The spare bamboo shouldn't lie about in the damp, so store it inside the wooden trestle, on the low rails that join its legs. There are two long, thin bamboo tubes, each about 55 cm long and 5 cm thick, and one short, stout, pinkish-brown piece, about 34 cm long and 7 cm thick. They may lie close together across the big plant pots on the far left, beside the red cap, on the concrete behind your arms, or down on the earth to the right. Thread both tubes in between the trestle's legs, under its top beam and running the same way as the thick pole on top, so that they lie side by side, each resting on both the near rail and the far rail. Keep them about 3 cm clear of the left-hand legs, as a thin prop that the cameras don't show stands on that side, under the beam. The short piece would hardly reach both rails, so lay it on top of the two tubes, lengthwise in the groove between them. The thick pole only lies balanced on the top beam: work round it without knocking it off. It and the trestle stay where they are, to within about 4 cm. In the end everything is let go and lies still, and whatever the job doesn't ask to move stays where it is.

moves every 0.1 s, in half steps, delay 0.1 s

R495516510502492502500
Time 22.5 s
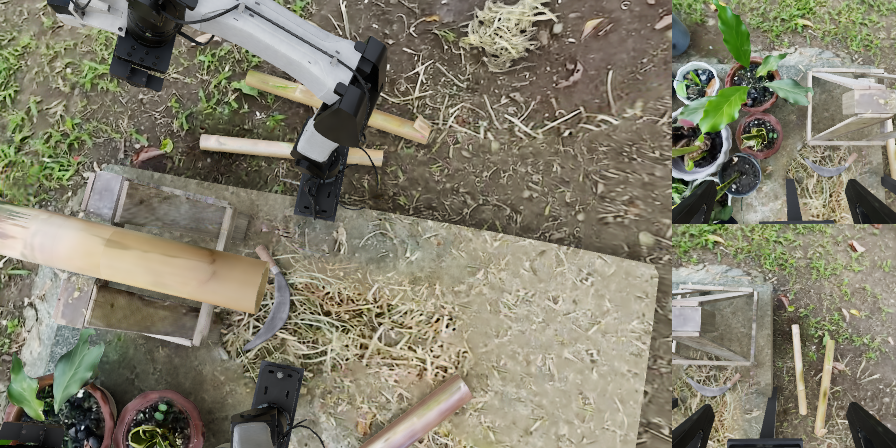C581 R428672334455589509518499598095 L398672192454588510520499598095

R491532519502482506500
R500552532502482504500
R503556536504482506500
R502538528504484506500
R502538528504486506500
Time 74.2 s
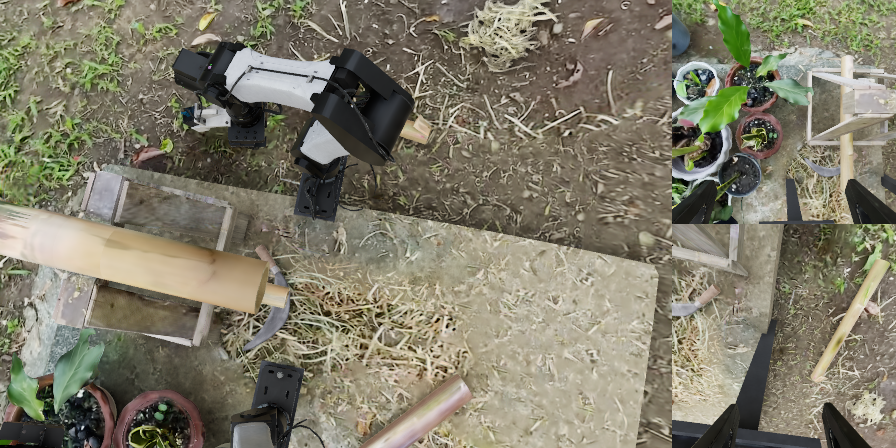C581 R459737326501600497501503600060 L398672192454588510520499598094

R503532564504492502500
R511536569504496500500
R524542578504502498500
R520534562
R522534562504496498500
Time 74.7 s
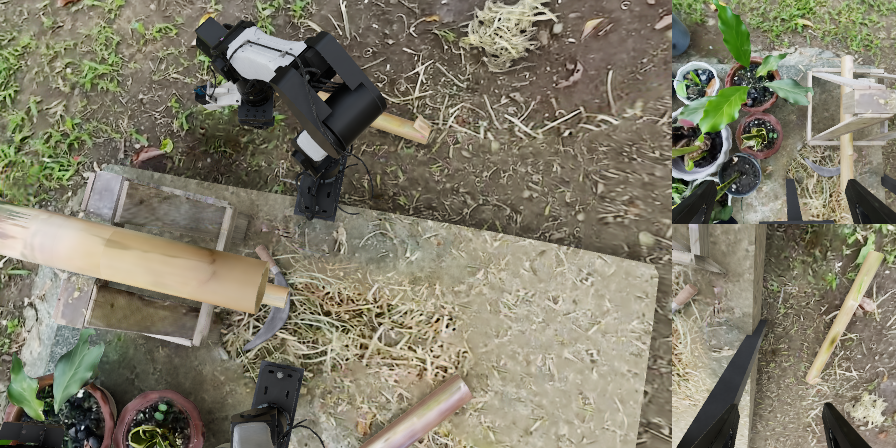C581 R463745339501600496504504600060 L398672192454588510520499598094

R527538564504496496500
R539546571500502494500
R530534556
R532532557504498498500
R535532563506498500500
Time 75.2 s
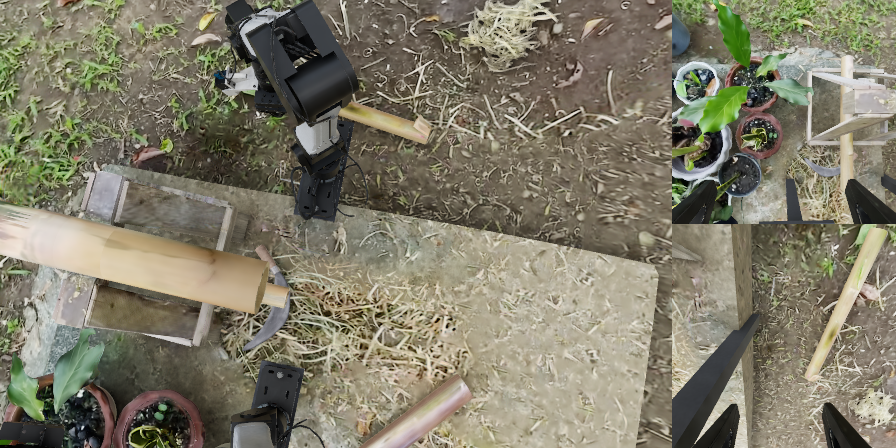C581 R470753349503600493508506599060 L398672192454588510520499598094

R549542568502502498500
R536530555
R536530555504496498504
R542530559506496500500
R556542560502500498500
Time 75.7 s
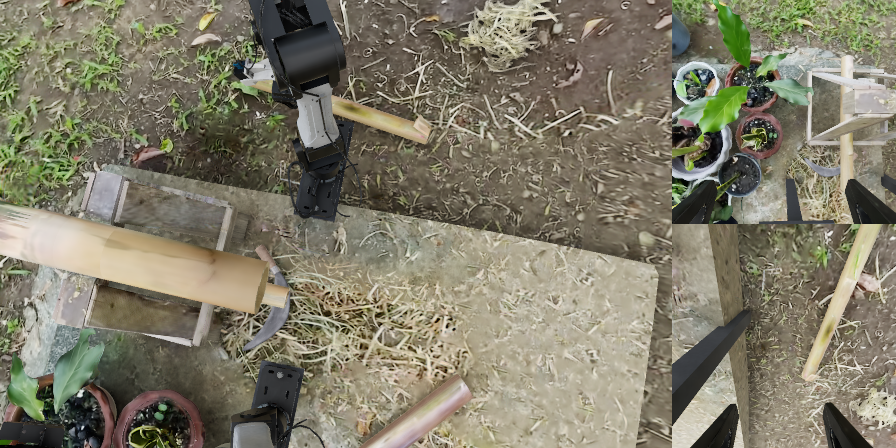C581 R478761356503600492512508599062 L398672192454588510520499598094

R562546559502500498506
R562546557502498498506
R566546555502498500500
R571548549502498500505
R571548545502498500505
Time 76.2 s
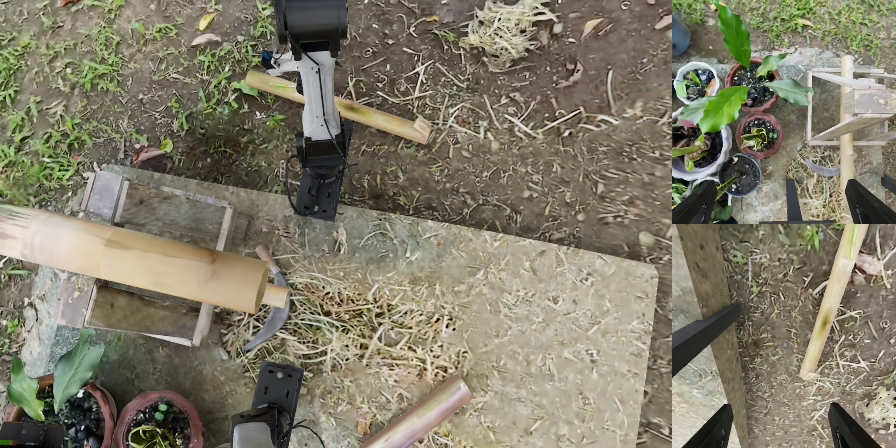C581 R490770365501599490517510598070 L398672192454588510520499598094

R571550539
R572550535502496500506
R574552532502498500506
R574552528500498502500
R574554524500498502505
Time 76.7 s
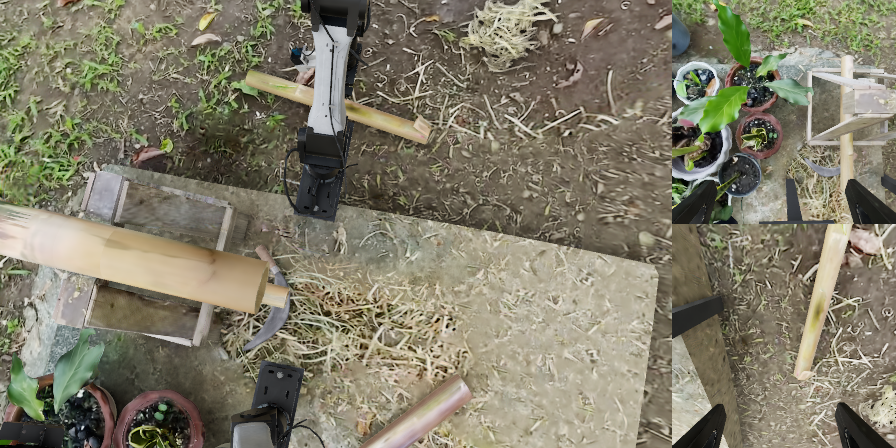C581 R503779370499599490520510597079 L398672192454588510520499598094

R573556521502498502505
R569556515502498504500
R569558513500498504500
R567560511502498504500
R565560511502498506500
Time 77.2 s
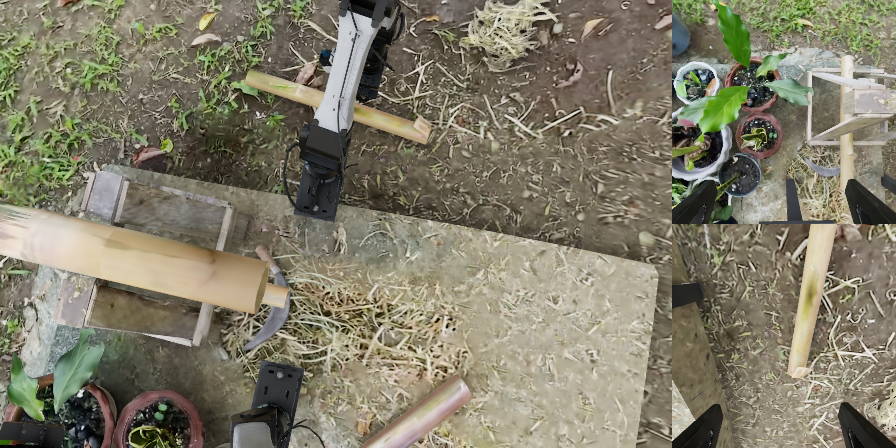C581 R519791374497600491523509597083 L398672192454588510520499598094

R562562503502500506500
R562566503501500508500
R558566500502500506500
R556568496501498508500
R553570494501498508500
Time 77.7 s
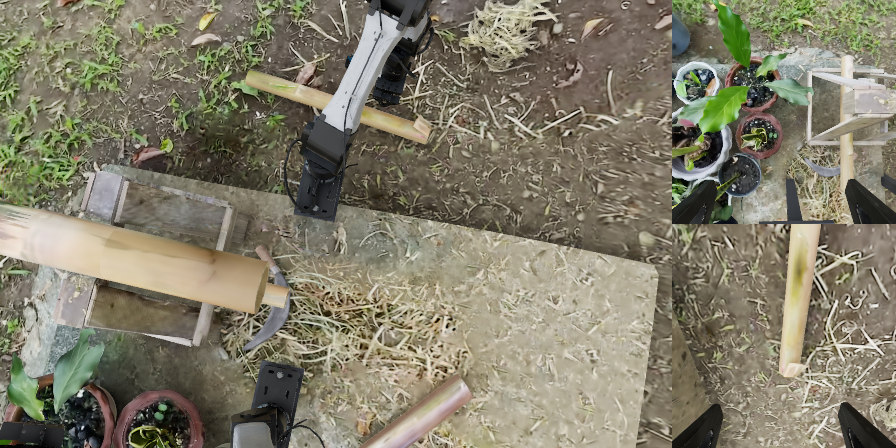C581 R533803376495600494526507596083 L398672192454588510520499598094

R551570492501500508500
R547574489499500508500
R543578487499500508500
R539580487499500508500
R531582482499502508500
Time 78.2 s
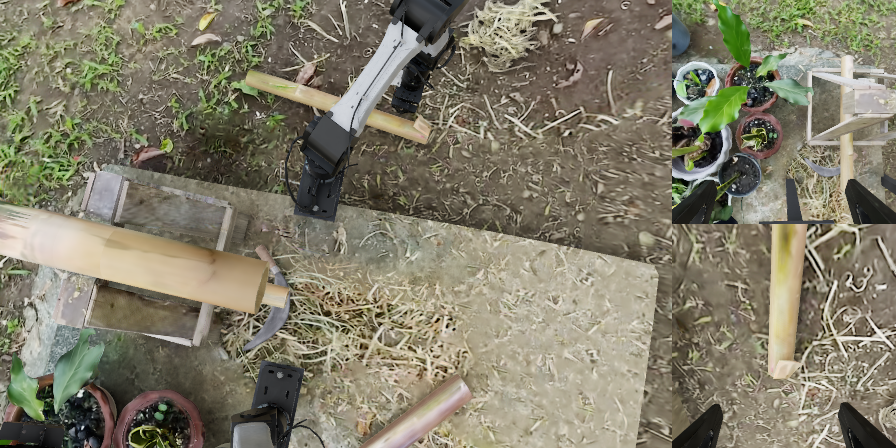C581 R546817377493600497528505596083 L398672192454588510520499598094

R526586480500502506500
R519580481498502506500
R511580481498504506500
R503572484496504506500
R497564482496504506500
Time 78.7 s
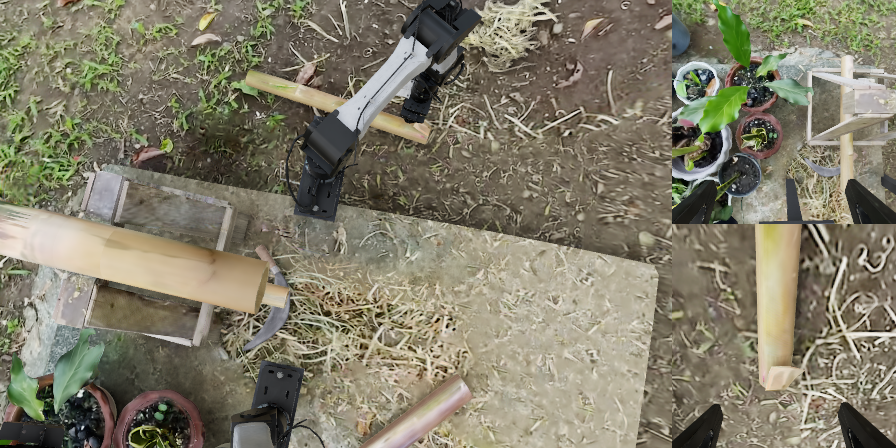C581 R553832376493600499531503595083 L398672192454588510520499598094

R491552479494504506500
R486544479494504506500
R486540479494504506500
R484536479494504506500
R484534479494504506500
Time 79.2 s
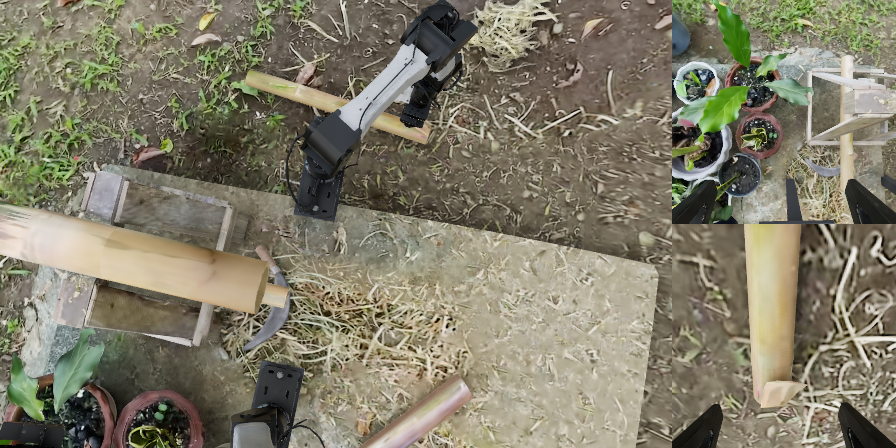C581 R553839376493600499531503595083 L398672192454588510520499598094

R482532479494504506500
R483532481494504506500
R483532481494504506500
R483528481494502506500
R481522481494502506500
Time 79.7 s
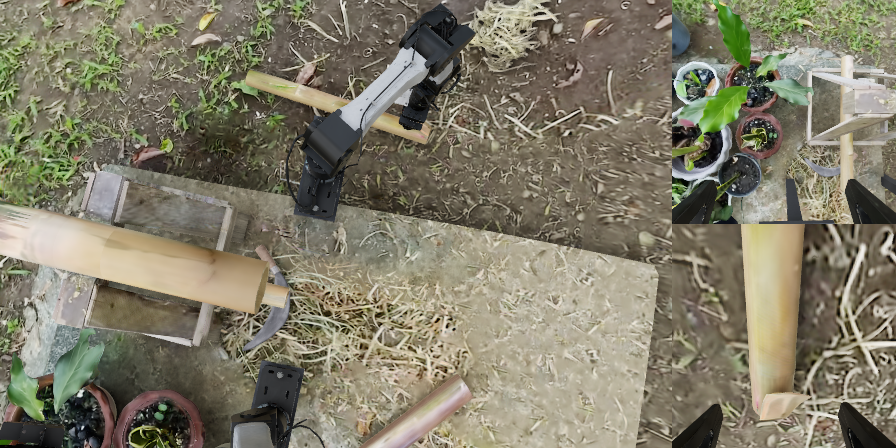C581 R553843376493600499531503595083 L398672192454588510520499598094

R481516481494502506500
R483514481494502506500
R483514481494504506500
R483514481494504506500
R483512483494502506500
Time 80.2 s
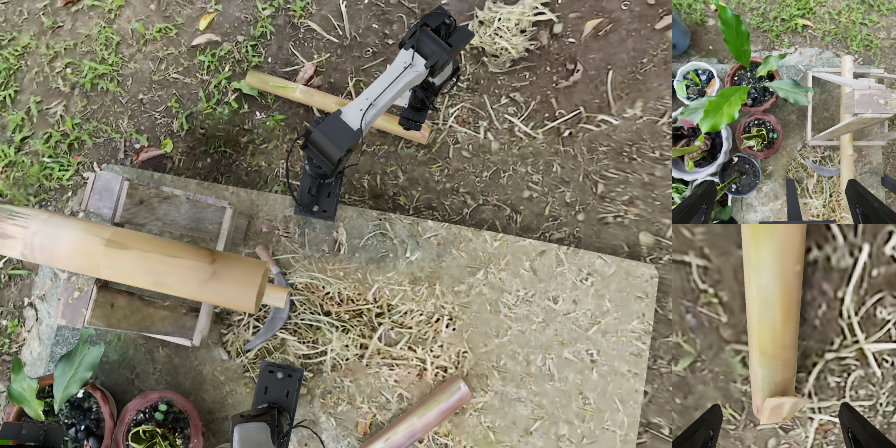C581 R553844375492600498531504595083 L398672192454588510520499598094

R487508485
R494502494
hold
hold
hold
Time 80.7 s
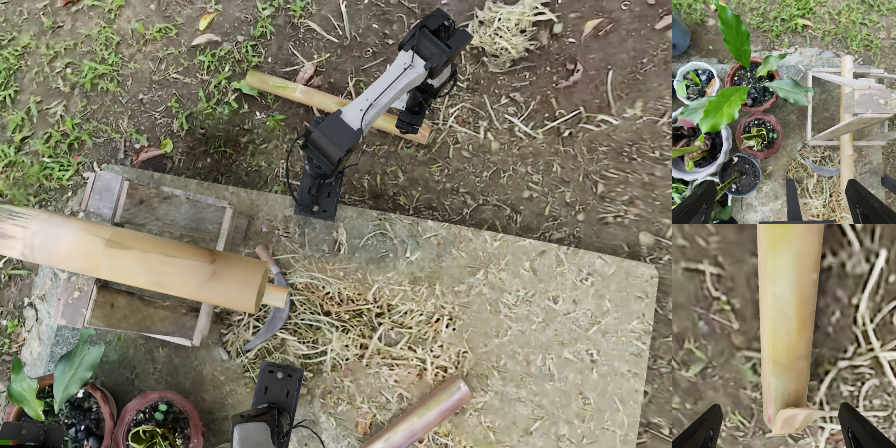C581 R551846373490599496532507594083 L398672192454588510520499598094

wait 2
R494514502500504500500
R490528503500510500500
R484546501498510500500
R476554496498506502500
R474554496
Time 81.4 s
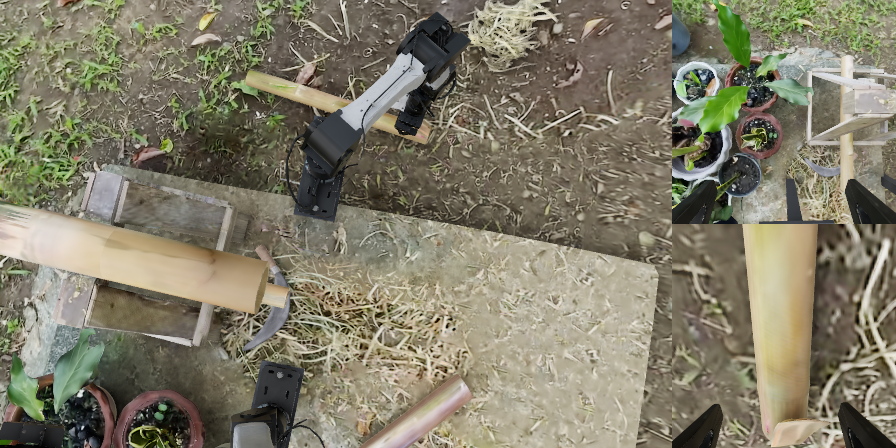C581 R550850373490599496536507593083 L398672192454588510520499598094

R476552498498498504500
R482546501
R488538501
R488524499498496502500
R490520501
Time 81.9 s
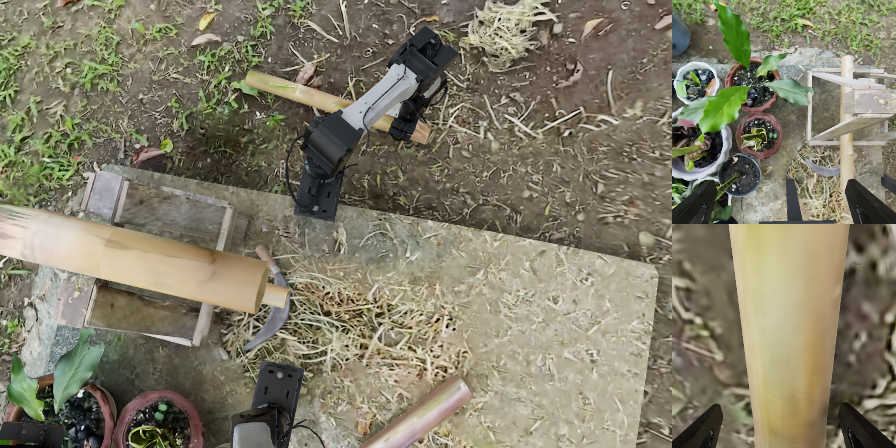C581 R548860372489599495536508593083 L398672192454588510520499598094

R494518506502496500500
R498520506
R496516504
R498516504
R498516506502498500500
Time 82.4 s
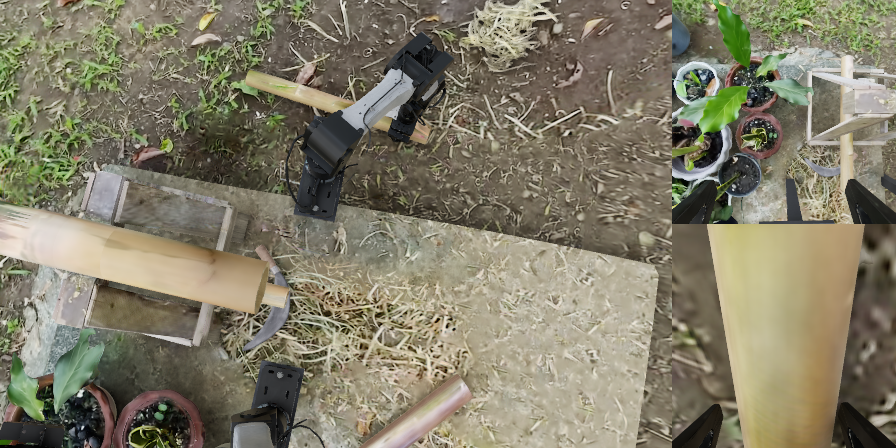C581 R547864373490599496536508593083 L398672192454588510520499598094

R498516506
R494512504
R492506499
R492502501
R496500504
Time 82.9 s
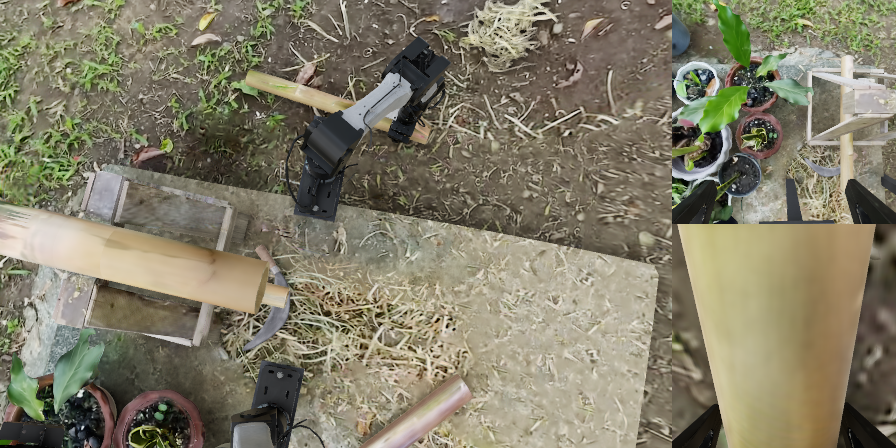C581 R548866373490599496536507593083 L398672192454588510520499598094

R496500504
R496500504
R496500504
R496500504
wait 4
R500502500500500498460
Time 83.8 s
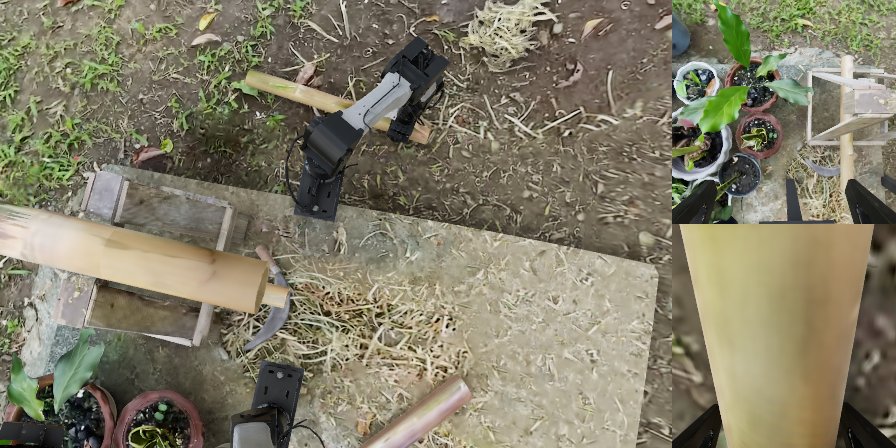C581 R547866374490599496535507593083 L398672192454588510520499598094

R500502500500500498460
R502500500500500498460
R500500498500500498460
R500500498500500498460
R500500498500500500460
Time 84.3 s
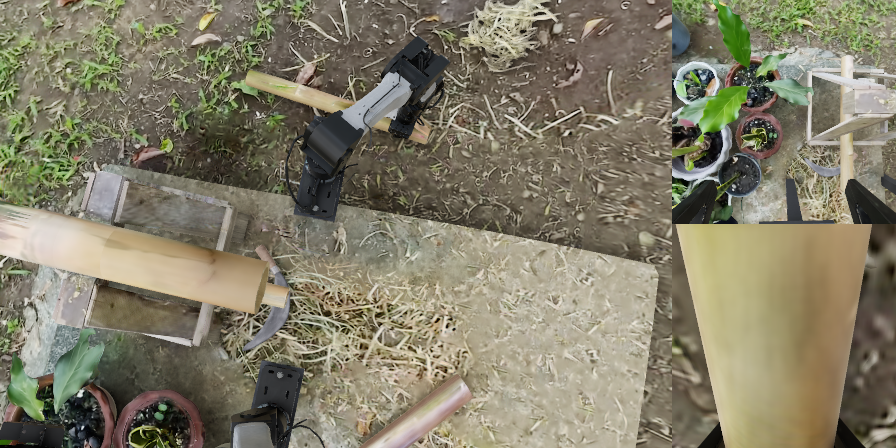C581 R547866374490599497535507593055 L398672192454588510520499598094

R506490506502500496490
R511478513506502494490
R511458515506504494490
R511440519504504496490
R516416531506502496490
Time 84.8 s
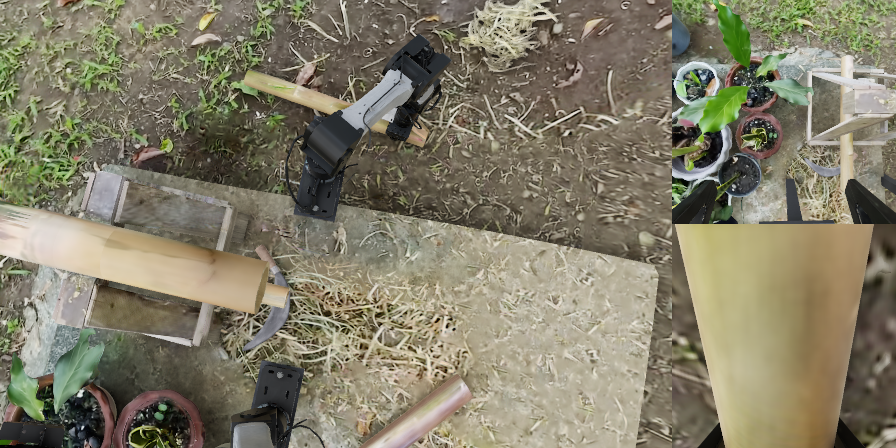C581 R545865371491599496537507593055 L398672192454588510520499598094

R523398548508500495490
R520382554510500495490
R514376553510502495490
R505372546508504499490
R495372544506504500490
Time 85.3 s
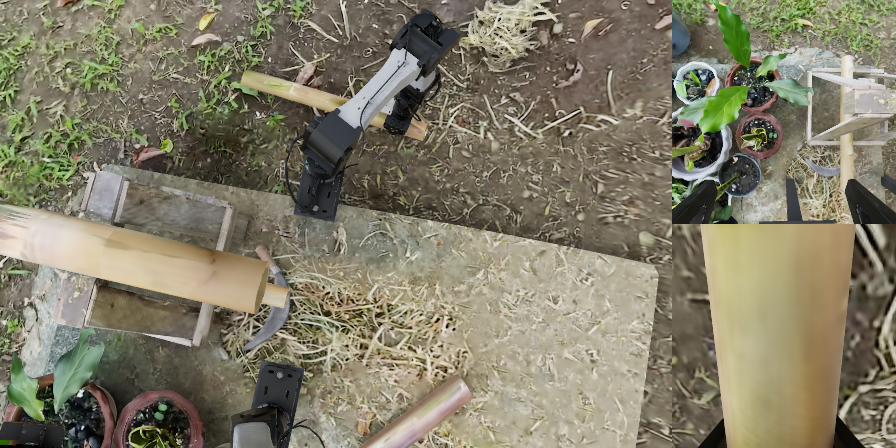C581 R542849371491599495538508592055 L398672192454588510520499598094

R489374539506504502490
R481374535504504502490
R472376532504506504490
R464378529502504506490
R463384533506502506490
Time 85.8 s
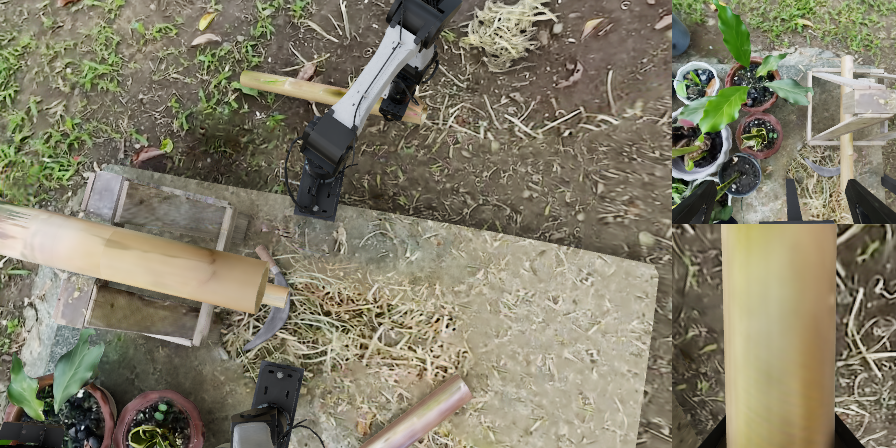C581 R537830373491599494539509592055 L398672192454588510520499598094

R467388536508498507490
R476396532509496509490
R482402529509496511490
R488426523507498511490
R488448521507500513490
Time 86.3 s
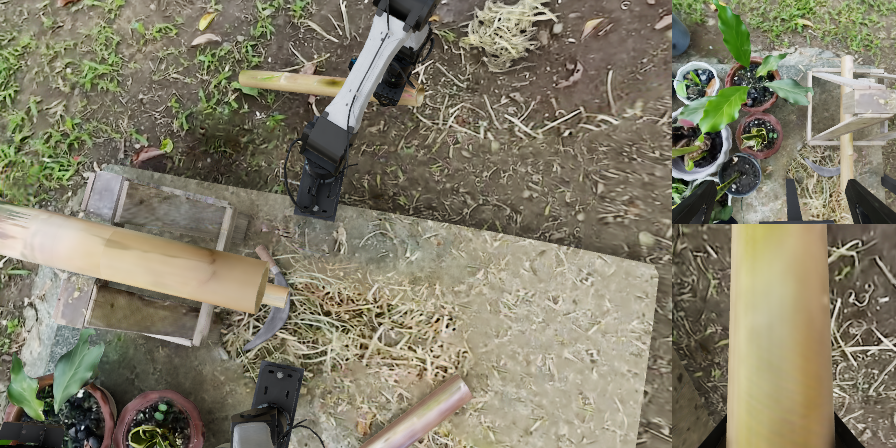C581 R533811377492600495537508592054 L398672192454588510520499598094

R488466521507500513490
R485472517507500513490
R487472519507500513490
R489472519509500513490
R488472521509500511490
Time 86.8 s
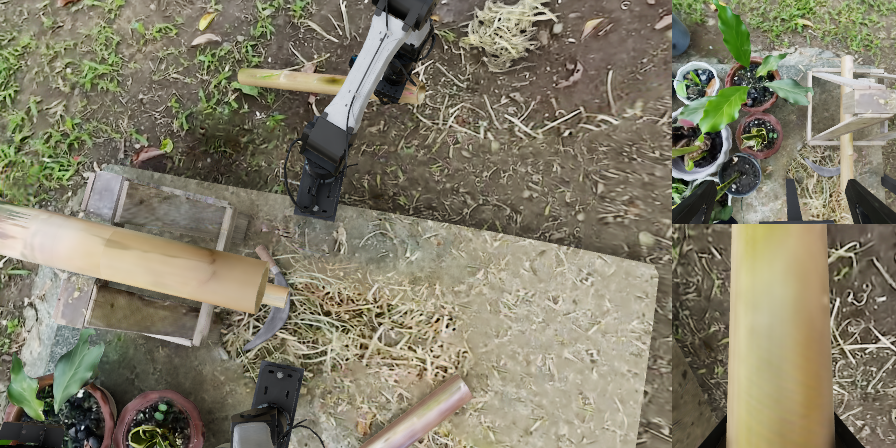C581 R533809377492599494537509592054 L398672192454588510520499598094

R488478521509500511490
R489486517507500509490
R489498507505500508490
R492502501
R496502500
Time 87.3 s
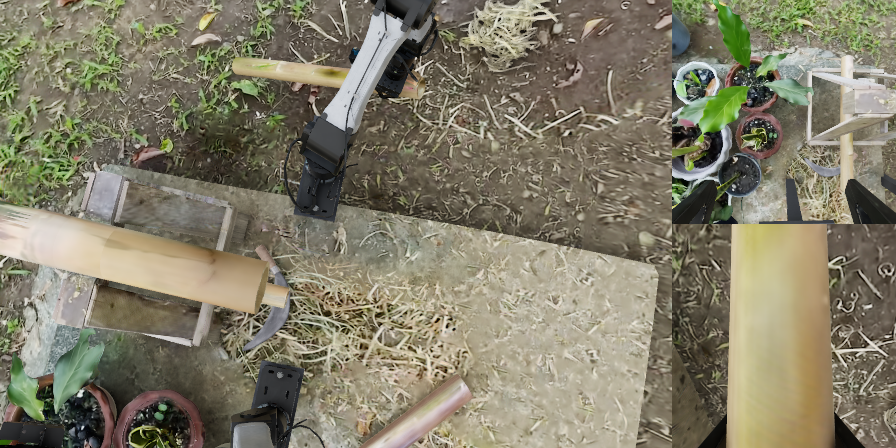C581 R532805380488599498537506593054 L398672192454588510520499598094

hold
hold
R502504498
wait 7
R477486490495500508490
R451470482491500517490
R428446475488498523490
R410422475488496527490
